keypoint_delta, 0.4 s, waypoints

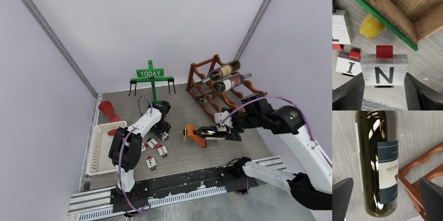R 278 561 263, -51 82 24, 2 -27 96, 87. L -23 758 303, -4 100 -1, 69 3 73, 50. Camera 824, 0 84 54, 100 1 0

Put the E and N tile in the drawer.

R500500500500501495500499504 L459481544518497481498502535
